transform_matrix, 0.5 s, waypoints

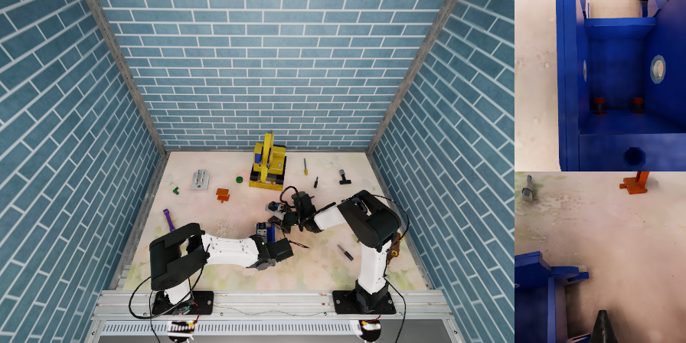R 307 -4 18, 20 79 -58, 97 -25 0, 0. L 165 41 24, 42 -2 -91, -4 -100 0, 9. Camera -130 62 874, 64 -1 -77, 0 -100 1
right matrix: 0.144 0.969 0.203 0.307 0.560 -0.249 0.790 -0.004 0.816 0.000 -0.578 0.018; gripper: 0.000
left matrix: 0.906 -0.036 0.421 0.165 -0.032 -0.999 -0.016 0.041 0.422 0.002 -0.907 0.024; gripper: 0.009

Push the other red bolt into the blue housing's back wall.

right matrix: 0.146 0.967 0.207 0.306 0.553 -0.254 0.793 -0.004 0.820 -0.001 -0.572 0.018
left matrix: 0.904 -0.027 0.427 0.167 -0.022 -1.000 -0.017 0.039 0.428 0.006 -0.904 0.025; gripper: 0.000
